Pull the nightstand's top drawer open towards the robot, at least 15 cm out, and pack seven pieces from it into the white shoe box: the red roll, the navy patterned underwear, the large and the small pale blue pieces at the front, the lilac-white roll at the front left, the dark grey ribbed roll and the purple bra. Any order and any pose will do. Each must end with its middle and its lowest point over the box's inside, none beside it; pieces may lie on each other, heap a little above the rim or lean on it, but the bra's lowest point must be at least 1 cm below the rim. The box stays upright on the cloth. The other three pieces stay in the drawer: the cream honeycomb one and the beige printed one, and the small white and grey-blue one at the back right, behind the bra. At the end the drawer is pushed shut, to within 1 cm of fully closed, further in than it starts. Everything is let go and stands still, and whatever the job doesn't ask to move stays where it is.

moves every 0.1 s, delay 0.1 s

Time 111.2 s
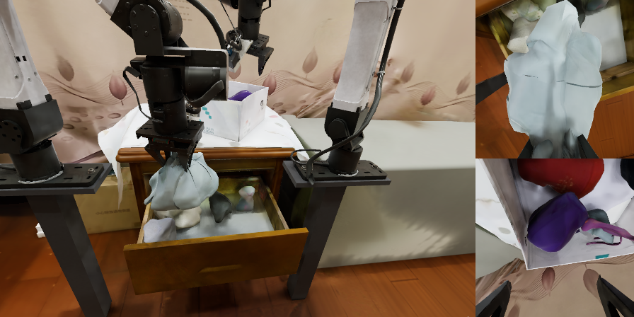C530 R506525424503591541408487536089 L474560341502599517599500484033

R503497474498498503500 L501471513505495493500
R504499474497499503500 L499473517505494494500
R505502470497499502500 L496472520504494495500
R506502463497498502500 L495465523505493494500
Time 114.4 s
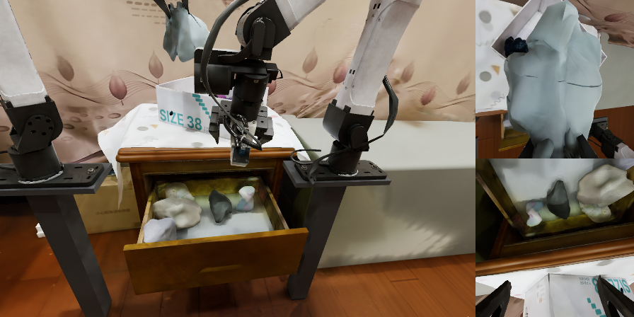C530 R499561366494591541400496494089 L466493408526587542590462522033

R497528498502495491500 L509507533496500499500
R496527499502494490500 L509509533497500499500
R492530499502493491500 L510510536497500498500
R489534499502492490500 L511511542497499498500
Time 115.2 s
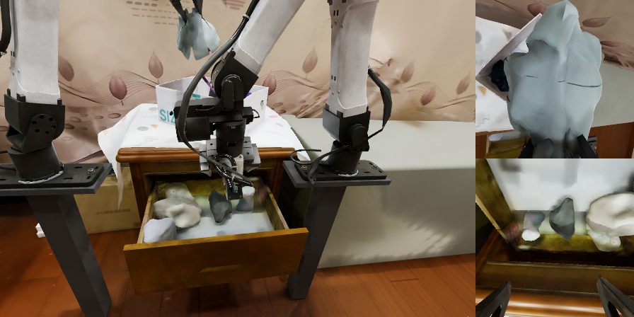C530 R496579365503590543402512482089 L471495429524587542587461529033

R486514501500496496500 L507514522496500499500
R487511501500497497500 L506514519496500499500
R489510501500497498500 L506513517497500499500
R490509500500498498500 L505512515497500499500
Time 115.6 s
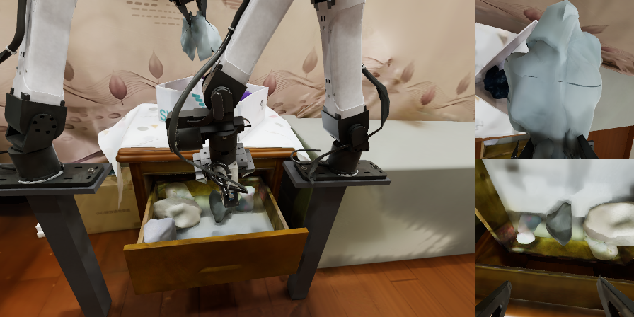C530 R494582365504590544404515478089 L472496433524588542587462531033

R491509501500498497500 L504512515497500499500
R491509501500499497500 L504514515497500499500
R490509501500499498500 L504514515496499499500
R491507501 L503513512496500499500
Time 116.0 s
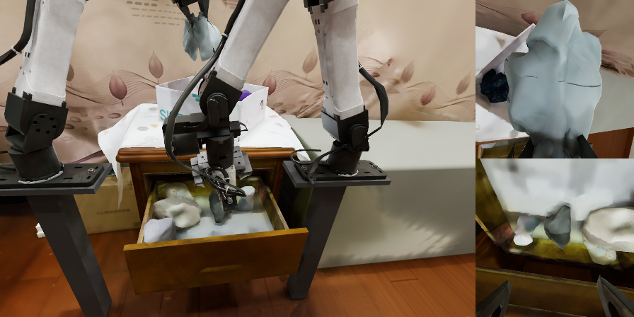C530 R492585365506590544405518476089 L473497436524588542587462532033

R492505501 L503512510497500499500
R493504502 L502512508497500499500
R493504501 L502511507497500499500
R494503502 L502511507497500499500
R494503502 L502511507497501499500
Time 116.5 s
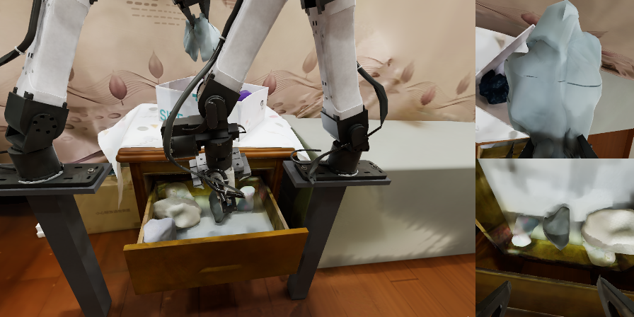C530 R492585364506590544405518475089 L473498437524588541587462532033

R496502502 L502510506
R498502502 L502506504
R499501502 L502501502
L501499501
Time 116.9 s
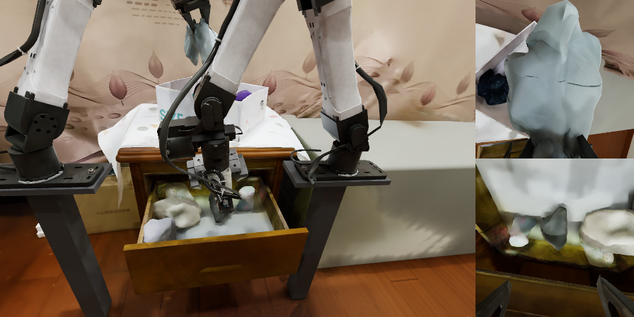C530 R491586365506590544405518475089 L474500438524589539586462533033

hold
hold
hold
hold
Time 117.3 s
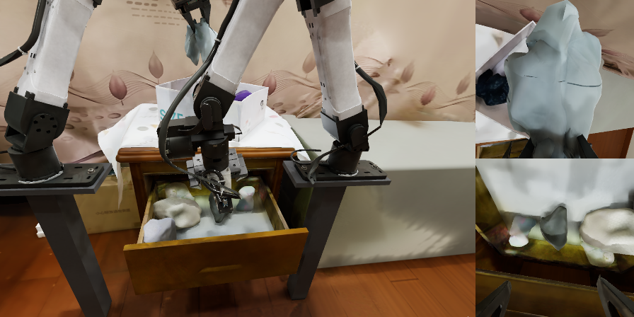C530 R490586365506590544405518476089 L474500439525589539587462533033

hold
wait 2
R500513507500499499500 L500511500
R500526514499499499500 L500522500499499500500
R504535520499499497500 L497529495497499501500
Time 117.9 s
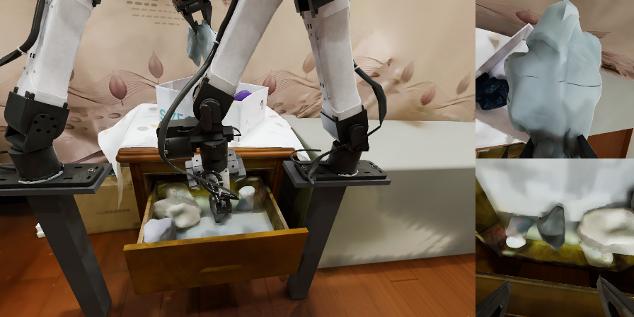C530 R489588366504590543404516476089 L475503440525588540586461532033

R511527516499498495500 L495515492
R515529515499498494500 L495509492
R514534515499497495500 L495510493
R516540517499498494500 L495516492500499499500
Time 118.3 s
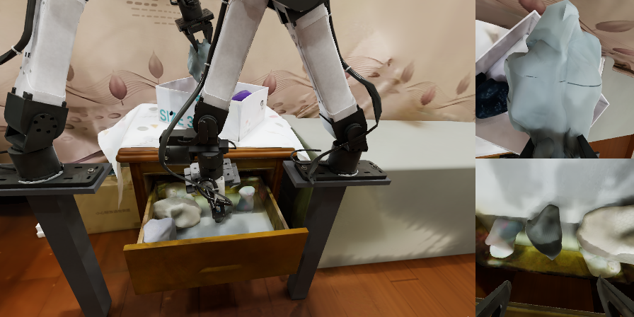C530 R486598372503590543404514476089 L475514441524590537587463533033

R520530512499498493500 L495512492
R518526510499498494500 L496518493
R513526509499498496500 L497523494500499498500
R514524508499498495500 L496521492
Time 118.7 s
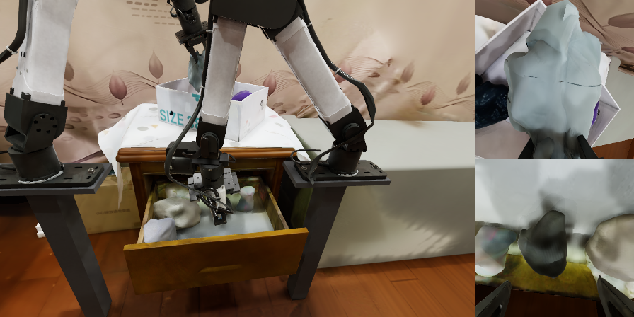C530 R488608377504590543404516476089 L475522441524590537587463533033

R514524508499498495500 L496520492
R508524509 L496526492497499500500
R507520507 L496527492496499501500
R506514505 L496528491494499502500
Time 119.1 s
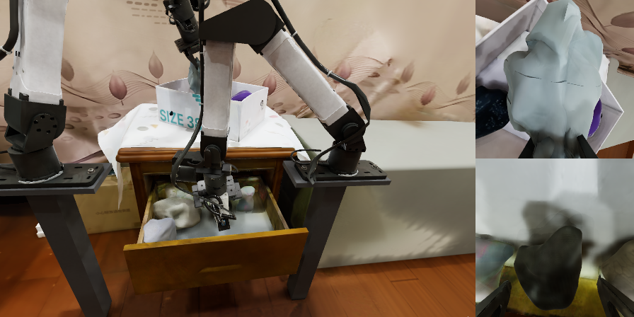C530 R490617381506590543405518475089 L475525441526587541586459532033

R503507502 L496528491493499503500
R501505501 L496528491493499503500
R502503499 L496528492493499503500
R503503499 L496528491492499504500
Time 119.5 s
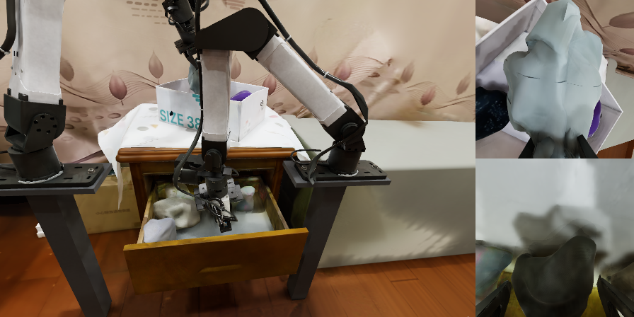C530 R491619382507590543405519474089 L475526441527586542585458531033

R502502499499500500495 L496528491492499504540
R503502498499500500495 L496527491492499504540
R503501498499500499490 L496525492493499503539
R504501498499500499490 L498512495496499502520
